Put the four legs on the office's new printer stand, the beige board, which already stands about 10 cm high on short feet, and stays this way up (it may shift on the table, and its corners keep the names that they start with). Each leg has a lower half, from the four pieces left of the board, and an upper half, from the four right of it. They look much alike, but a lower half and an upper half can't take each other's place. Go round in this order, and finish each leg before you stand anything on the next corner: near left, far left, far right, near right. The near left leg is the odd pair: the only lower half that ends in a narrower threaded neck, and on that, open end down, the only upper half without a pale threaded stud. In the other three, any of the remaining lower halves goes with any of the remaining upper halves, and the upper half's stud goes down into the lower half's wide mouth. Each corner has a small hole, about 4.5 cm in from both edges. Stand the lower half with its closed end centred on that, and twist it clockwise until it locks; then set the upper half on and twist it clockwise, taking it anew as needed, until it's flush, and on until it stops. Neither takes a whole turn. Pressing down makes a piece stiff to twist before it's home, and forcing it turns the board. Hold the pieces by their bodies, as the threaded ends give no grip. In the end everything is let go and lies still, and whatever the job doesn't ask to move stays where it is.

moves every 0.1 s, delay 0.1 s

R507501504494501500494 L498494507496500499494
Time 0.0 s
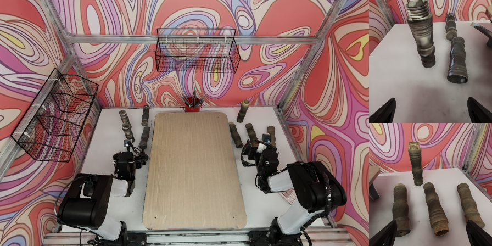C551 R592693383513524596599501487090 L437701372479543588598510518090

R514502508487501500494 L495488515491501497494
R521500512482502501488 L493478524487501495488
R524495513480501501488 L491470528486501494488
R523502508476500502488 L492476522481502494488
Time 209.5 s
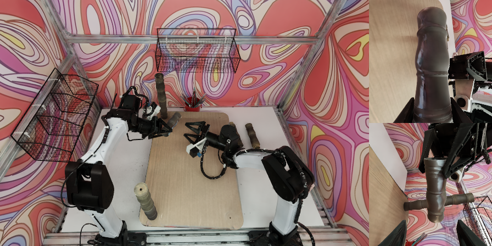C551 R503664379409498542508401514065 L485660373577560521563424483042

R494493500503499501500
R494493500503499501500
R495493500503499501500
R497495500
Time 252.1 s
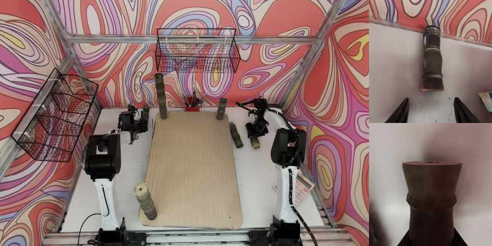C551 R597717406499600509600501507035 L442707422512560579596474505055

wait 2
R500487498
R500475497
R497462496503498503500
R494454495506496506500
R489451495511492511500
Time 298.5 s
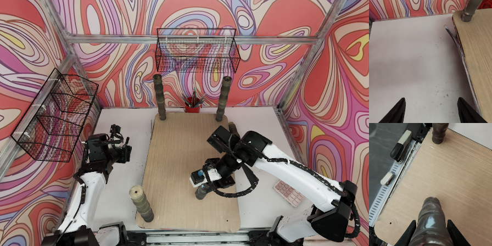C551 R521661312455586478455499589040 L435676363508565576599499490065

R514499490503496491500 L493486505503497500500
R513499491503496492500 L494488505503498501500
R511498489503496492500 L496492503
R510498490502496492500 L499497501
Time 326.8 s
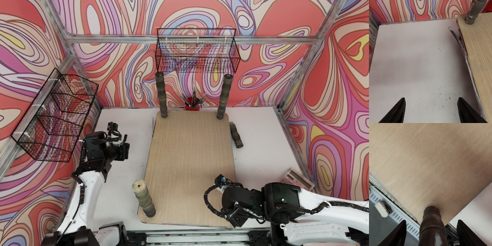C551 R542672300475593527574501568065 L434672364506563577600500493065

R513469488
R515466488498500499500
R518470502498504502500
R520475515498507505500
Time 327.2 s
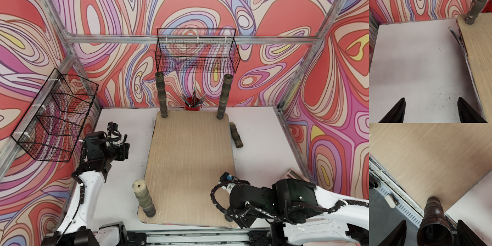C551 R544659297470592526573504569065 L434672364506563577600500493065

R520484527499509504494
R517489532500508503494
R511497534499506499492
R507504536499504497495
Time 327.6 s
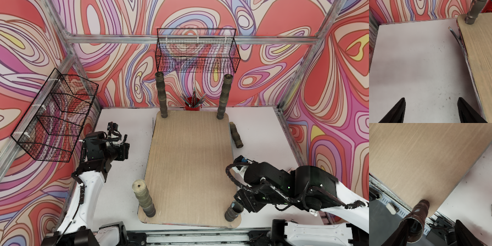C551 R552654309470590531584509554058 L434672364506563577600500493065

R504508537498503497500
R501511538498502497500
R500512539498502499500
R500513540499501499500
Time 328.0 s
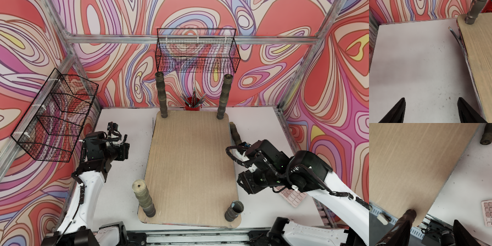C551 R556657322479593530590506544056 L434672364506563577600500493065

R502513540499501501500
R503515540499501501500
R503516541499501501500
R504517540499500501500
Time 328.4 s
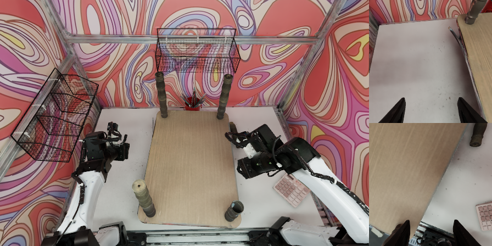C551 R559660333482594530593506537056 L434672364506563577600500493065

R505518541499500502500
R506518541500500503500
R506518541500500504500
R506517541501499505500
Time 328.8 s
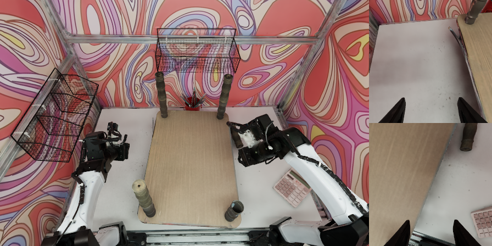C551 R564666346484595528595507531056 L434672364506563577600500493065

R506518541501499505500
R506517542501498506500
R506516542502498507500
R507515543503498508500
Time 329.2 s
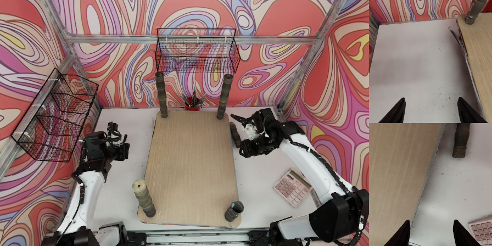C551 R569673358482595527596511527056 L434672364506563577600500493065

R507516542504498508500
R506517542504497509500
R506518543504497509500
R506518543504497510500
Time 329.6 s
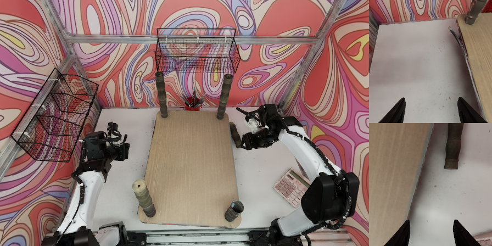C551 R573679370477593528596516524056 L434672364506563577600500493065

R505519542504497510500
R505519541505497510500
R503521541505498510500
R502522541505498510500
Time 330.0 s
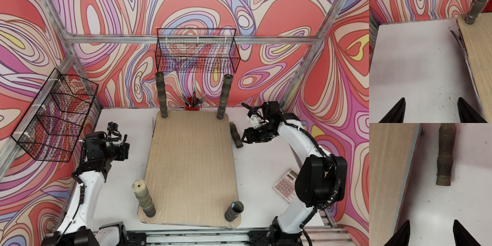C551 R578686381471591529595523522056 L434672364506563577600500493065

R500523541505499509500
R499523541506499508500
R497515529505499506500
R495514527505499505500
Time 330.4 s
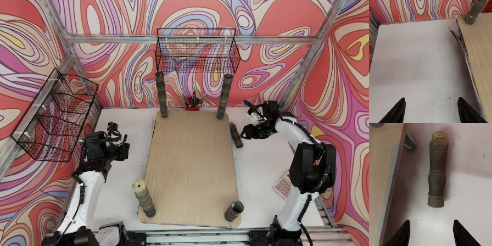C551 R579694392467589531594528521056 L434672364506563577600500493065

R494513526504500504500
R494515527504501503500
R494514519502501503500
R494513515502502502500
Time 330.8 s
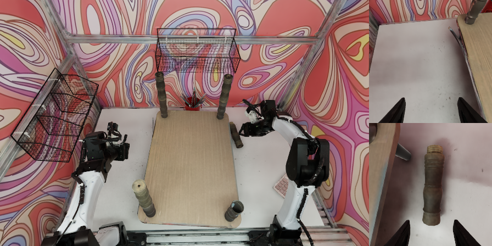C551 R579697398466588534594528521056 L434672364506563577600500493065

R493510515502502501500
R493510516
R492511515
R493511512501501500500
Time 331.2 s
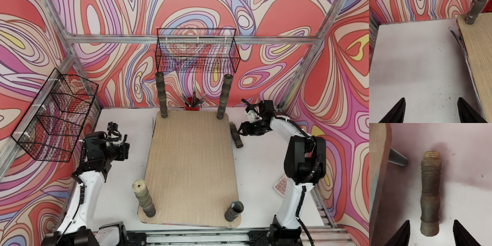C551 R578700402467587536594528519056 L434672364506563577600500493065

R493511511
R493511511501501500500
R493511511502501500500
R494509509
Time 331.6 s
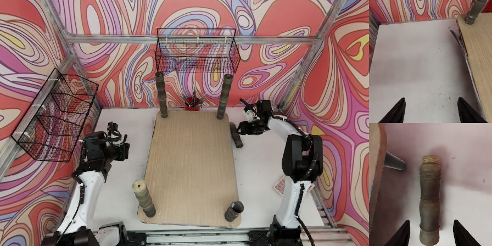C551 R578702404468587537595527518056 L434672364506563577600500493065

R495507506
R495507504
R495508503
R495508503
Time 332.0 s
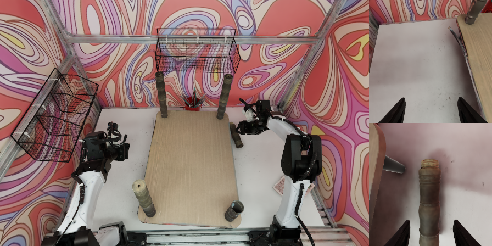C551 R578702405469587538595526518056 L434672364506563577600500493065

R495508502
R496507501
R497505500
R499503500
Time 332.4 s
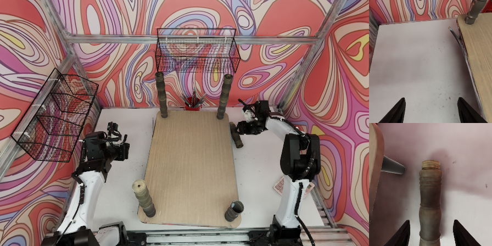C551 R577703406468587539595526518056 L434672364506563577600500493065

R499502499
R499502498
R499502498
R499502498
R499502498
R499502498
R500502498
R500502498
R500501498
hold
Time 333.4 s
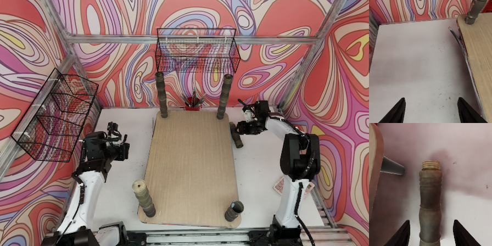C551 R577703406468587539595526518056 L434672364506563577600500493065

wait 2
R497507502
R494514504499501500500
R491520507
R490522509
R493517509
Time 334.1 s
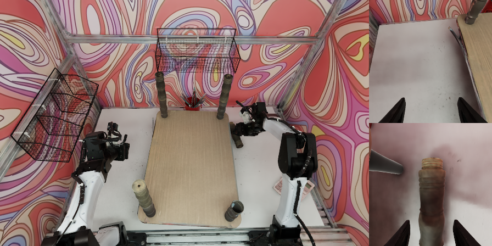C551 R574708406468587537594528518056 L434672364506563577600500493065

R496512510
R498508510503502499500
R499506510503502499500
R499506509502501498500
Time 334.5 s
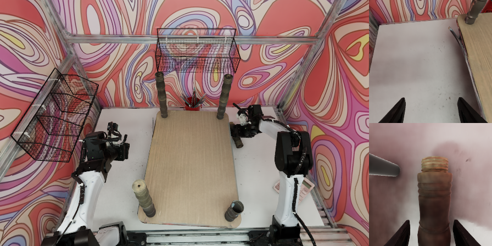C551 R572713408467587537594528518056 L434672364506563577600500493065

R499507508
R500506508
R500504510503501498500
R501503509502501498500
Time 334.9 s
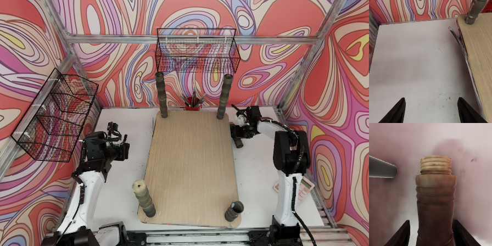C551 R571716408467587537594528518056 L434672364506563577600500493065

R501503508
R502502506
R502503505501502498494
R502503504500502498494
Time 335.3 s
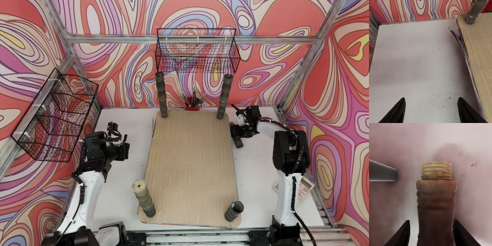C551 R571716409467586538594528518053 L434672364506563577600500493065

R502502504500501498488
R502502503500501498488
R501501501500501499488
R500500500500500499488
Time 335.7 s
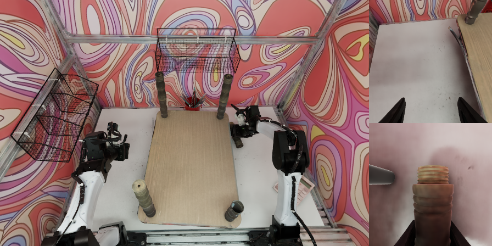C551 R571716410468587538595527517038 L433672364506563577600500493065

R499500499500500500488
R499500499500500500494
R499500499500500500494
R499500499500500500494
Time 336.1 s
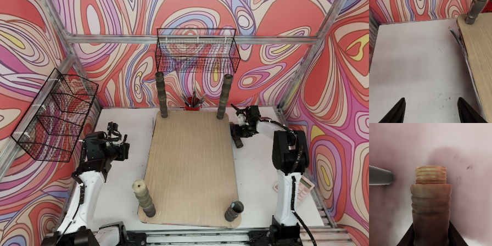C551 R572716411469587539595527517036 L433672364506563577600500493065

R499500499500500500504
hold
hold
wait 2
R502500499
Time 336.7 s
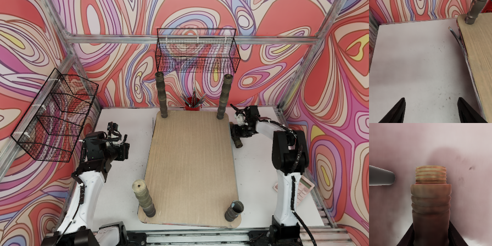C551 R571716411469587539595526517036 L434672364506563577600500493065

R502500499
R506489494 L510492499504505501500
R509478489 L519484498507511502500
R514467484498502504500 L529475497511517504500
R517455480498504508500 L536469496513521505500
R517444482499507513500 L539468497514523506500
R514437483499509516500 L539467497514523506500
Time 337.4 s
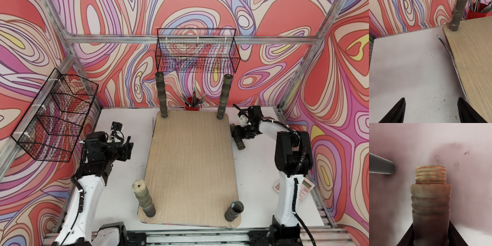C551 R575711405467588535594531512036 L442665363516555582597505477065

R503435483498510518500 L539465497516524506500
R494438481496509518500 L539461497517524506500
R486440481495509519500 L539457497519524506500
R482439482495509519500 L540454497519524506500
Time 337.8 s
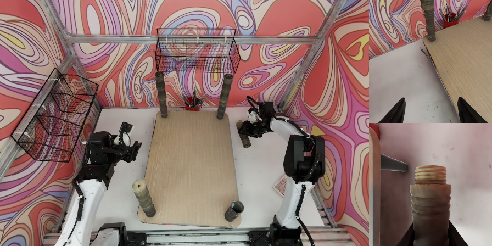C551 R576699399459584534590544499036 L453659361532548582590513458065

R478437484496509519500 L540454496520524506500
R475435486496508518500 L539454496520524506500
R470435486497506518500 L539455494520524506500
R466437485496505519500 L539455493520524506500
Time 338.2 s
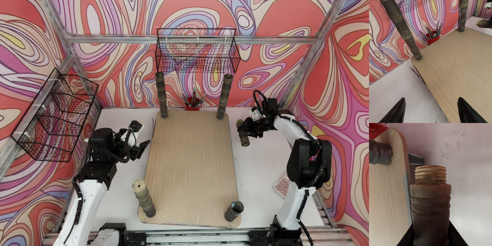C551 R571687395450581531582556486036 L464649360548538579577525442065

R464440483496505519500 L540456493520524506500
R464441483495505519500 L539459493520524506500
R464441484496504519500 L539461493519523505500
R464440484496504519500 L539462492519523505500
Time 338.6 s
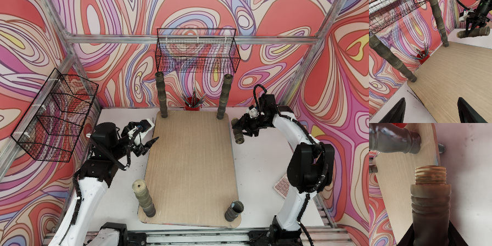C551 R561678390440575527571566475036 L475638358563528572561539431065

R464440484496504519500 L539461491520523505500
R464439483496504519500 L538461491520523505500
R463439484496504519500 L538462490520523504500
R464439483496503518500 L538463489520523504500
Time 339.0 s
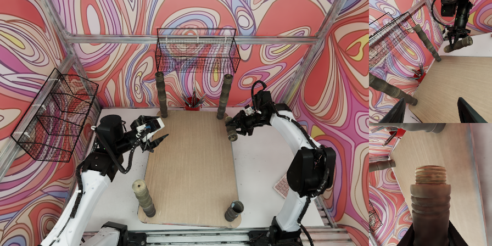C551 R550668386431569524560572465036 L486629356576521561544553427065

R464439483496503518500 L538464488520523504500
R465438483496503518500 L537465488520523504500
R466438483496503519500 L537465488520523503500
R466437484496503519500 L537467487520523503500
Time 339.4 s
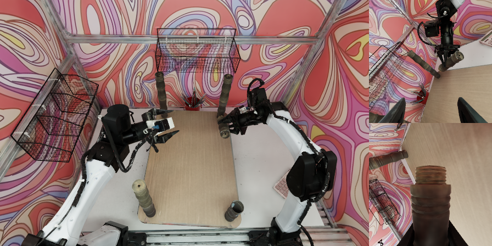C551 R539659381424562520549574455036 L497619354587515546525567430065

R466436485497503519500 L526477489515517502500
R466435486498503519500 L514487491510511501500
R466433485498503519500 L506494493505506500500
R467432485499502519500 L504495495503504500500
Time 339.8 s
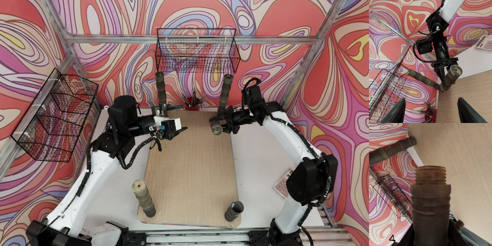C551 R529651377418554517537574444036 L503614353592512536516575435065

R477441490502501515500 L503496497502503500500
R480443490503501515500 L503496497502502500500
R482446491503501514500 L503496498
R481445489503501514500 L502498499
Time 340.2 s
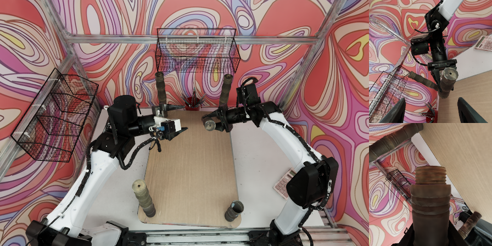C551 R521644374413547516528572437036 L503613352593512535515576436065

R486450490505500512500
R489451491506499511500
R492452492507499510500
R491452491507499510500
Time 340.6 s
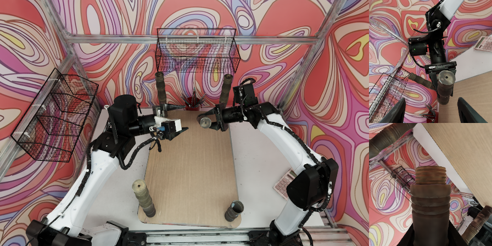C551 R517640373411544515523570432036 L504613352593511534514576436065

R491453491508499510500
R492454491508499510500
R494454492509499510500
R495455491509499509500
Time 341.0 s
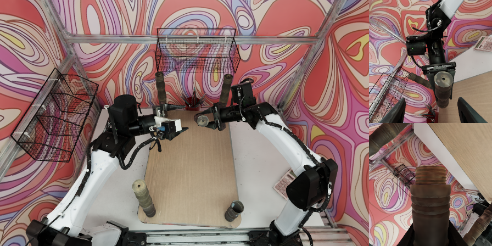C551 R514638372410541515520568430036 L504613352593511534514576436065

R495455491509498509500
R496458491509498508500
R498459493510498508500
R500460494511498507500
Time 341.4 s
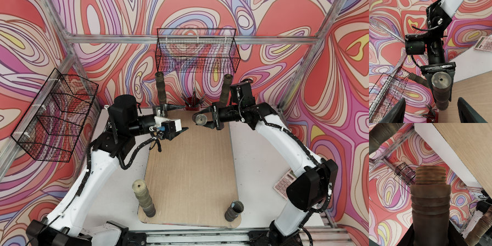C551 R513636371409540514518567428036 L504613352593511534514576436065

R501461494512498507500
R501461493512498507500
R501461493512498507500
R501465494510498506500
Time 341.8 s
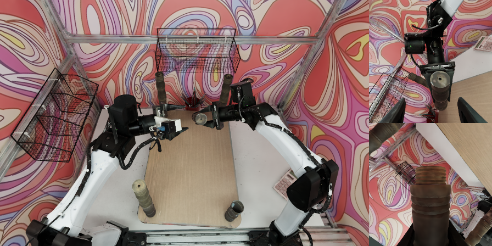C551 R513633371408537515517570431036 L504613352593511534514576436065

R500475496508498504500
R500490499504499502500
R500503501
R500508502
